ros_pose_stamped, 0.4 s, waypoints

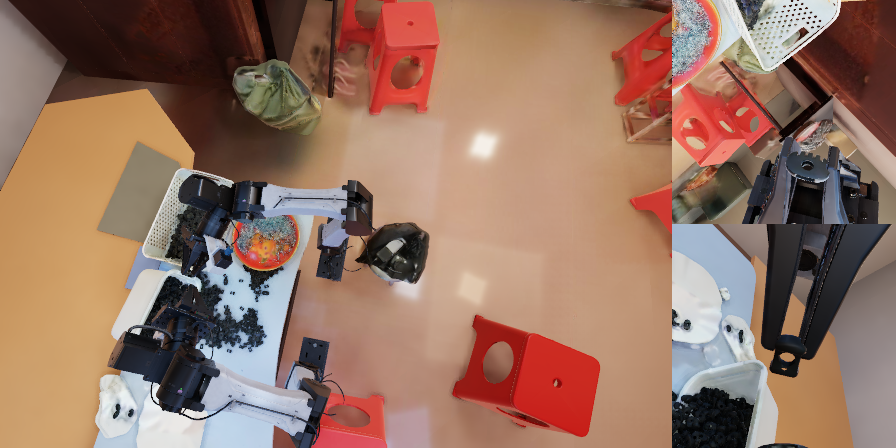R 299 -11 341, 31 91 -27, 63 2 78, 22. L 269 34 370, 31 -75 -58, 75 -18 64, 9. Camera -53 49 1115, 5 -29 -96, -98 -19 0
right_pose: {position: {x: 0.2988, y: -0.0108, z: 0.3407}, orientation: {x: -0.368, y: -0.707, z: -0.597, w: 0.091}}
right_gripper: {position: 0.0220}
left_pose: {position: {x: 0.2687, y: 0.0344, z: 0.3701}, orientation: {x: 0.765, y: 0.452, z: -0.063, w: 0.455}}
left_gripper: {position: 0.0091}

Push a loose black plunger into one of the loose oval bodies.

right_gripper: {position: 0.0000}
left_pose: {position: {x: 0.2752, y: 0.0302, z: 0.3619}, orientation: {x: 0.749, y: 0.486, z: -0.067, w: 0.445}}
left_gripper: {position: 0.0000}
